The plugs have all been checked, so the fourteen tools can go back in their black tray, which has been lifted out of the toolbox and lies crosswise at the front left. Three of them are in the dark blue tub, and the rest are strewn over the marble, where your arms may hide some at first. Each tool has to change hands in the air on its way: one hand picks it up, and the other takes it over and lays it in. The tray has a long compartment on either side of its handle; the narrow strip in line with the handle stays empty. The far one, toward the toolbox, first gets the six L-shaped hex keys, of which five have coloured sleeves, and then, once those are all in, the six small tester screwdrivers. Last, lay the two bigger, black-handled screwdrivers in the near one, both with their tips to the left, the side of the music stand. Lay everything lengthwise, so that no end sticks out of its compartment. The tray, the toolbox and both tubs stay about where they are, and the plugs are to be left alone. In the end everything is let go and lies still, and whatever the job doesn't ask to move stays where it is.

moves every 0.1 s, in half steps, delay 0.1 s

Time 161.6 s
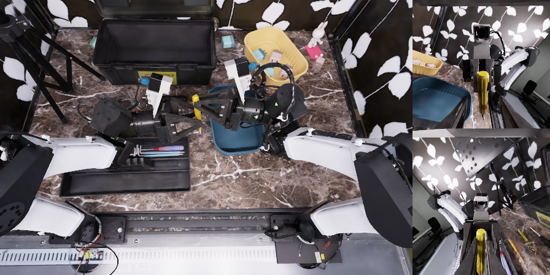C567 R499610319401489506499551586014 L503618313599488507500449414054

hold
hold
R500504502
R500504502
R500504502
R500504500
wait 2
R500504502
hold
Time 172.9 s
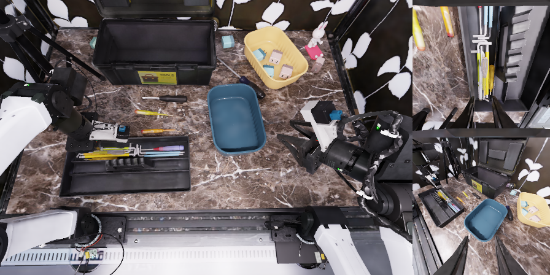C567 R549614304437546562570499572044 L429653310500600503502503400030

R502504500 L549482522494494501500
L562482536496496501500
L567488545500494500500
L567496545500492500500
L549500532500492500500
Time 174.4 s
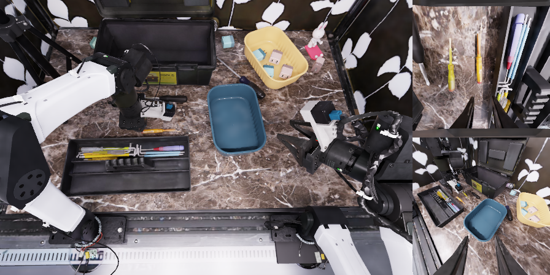C567 R549614304437546563570498572044 L456658326499600498508499400030

L512514514
L508514512
L507516507
L504516503
L502518498
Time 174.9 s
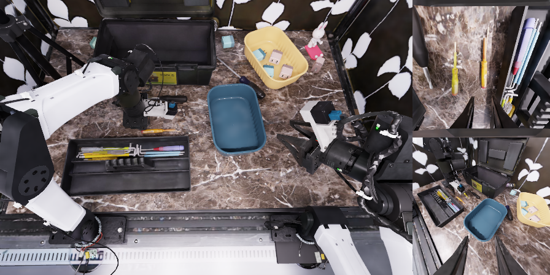C567 R549614304437546563570498572044 L457661328500600501509501400030

L501520496
L501520496
L501514496
L502508498
L502506500
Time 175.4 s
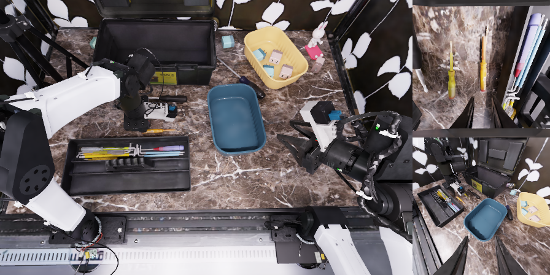C567 R549614304437546563570498572044 L457663328500600501509501400030

L502506498
L502506498
L501504496
hold
hold
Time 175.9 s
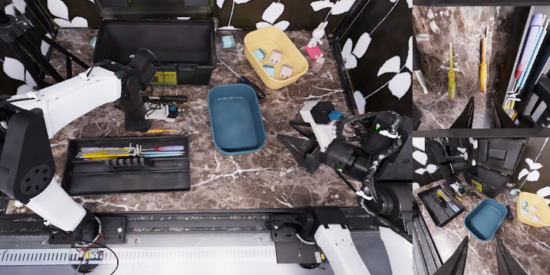C567 R549614304437546562570498572044 L458664328500600501508501400030

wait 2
L502516502
L503532505
L501542504
L501542504
L503530505
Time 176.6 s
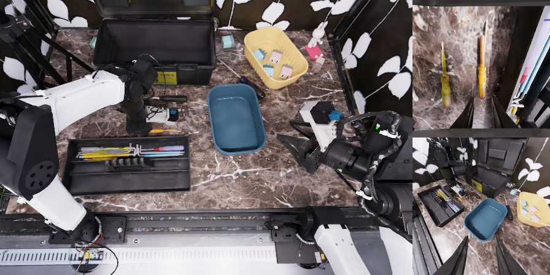C567 R549614304437546562570498572044 L457669327499600499508499400030

L503520507
L503516507
L501514504
L502510502
L502506502
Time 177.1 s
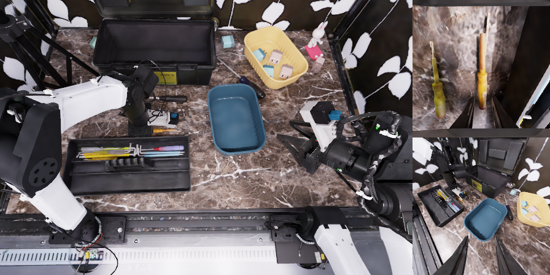C567 R549614304437546562570498572044 L457673327499600500508500400030

L501502504
hold
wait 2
L500502502500500498470
L500502502500500498470
L500502498498500500488
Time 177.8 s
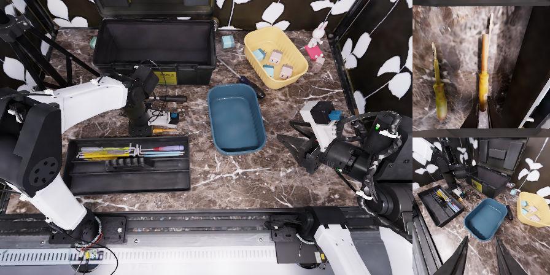C567 R549614304437546562570498572044 L458673328500600501508501400013

L500502498498500500488
L498502498498500500488
R486492508499496506500 L504474501501496496490
R473486515500492512500 L511446506504492491490
R461486521501486516500 L517432507510484480490
R454488528500484520500 L522420514520476469490
R450490527502484521500 L522416512528470461490
R446486524504484523500 L519422508528468459490
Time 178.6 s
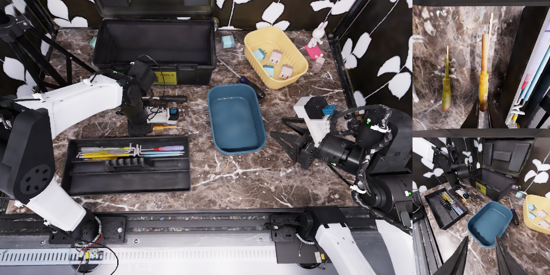C567 R545615306431544558565504576044 L459667327506600505514504401013

R446480524506484523500 L522430504527468456490
R446476524506486523500 L527430507527470452490
R446476524506486523500 L529428508526470448490
R447476522506484523500 L531424510527472446490
R451474521505484525500 L536420513527474444490
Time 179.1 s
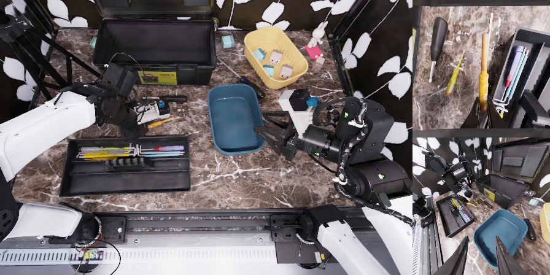C567 R535615310421535550556511582044 L460658324527595519533509406013

R452472519507484526500 L541420512525476444490
R452472515507484526500 L542418512525478442490
R453470511508482524500 L542416512524480439490
R455468512508482524500 L543412510524482439490
R457466510508482524500 L545408511524486437490
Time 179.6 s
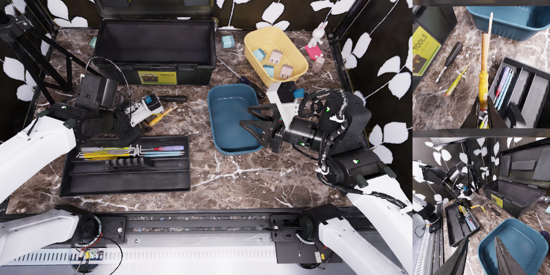C567 R527615313413526542547519586044 L465650321549581533549506413013

R458466506508482524500 L547406509522488437490
R460468507508482524500 L547404509523492435490
R462468505508482524500 L549402507523494435490
R465468503506482523500 L550398505523498435490
R465466501506482523500 L551392502523502435490
